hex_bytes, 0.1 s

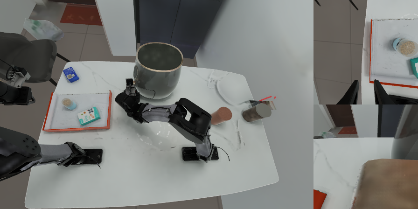R -97 660 358, -23 41 88, 97 12 20, 15. L -503 559 224, -13 98 15, 99 12 8, 26. Camera 732, 9 92 38, 100 -10 0

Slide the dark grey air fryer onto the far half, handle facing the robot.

7DE7E277F8B87DA7B5FFF800800800800800800B7D
